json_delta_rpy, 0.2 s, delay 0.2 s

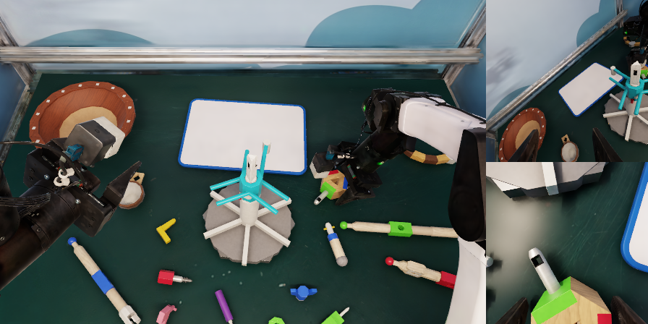R 387 -200 20, -12 48 -87, 97 25 1, 77. L 263 170 320, 86 -42 -30, -51 -76 -40, 55. Camera 4 10 703, 54 -1 -84, -1 -100 1

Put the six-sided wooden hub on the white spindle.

{"right": {"position": {"x": -1.0, "y": -0.1, "z": -0.9}, "rotation": {"roll": -0.1, "pitch": 0.1, "yaw": 0.0}, "grip": 0.77}}
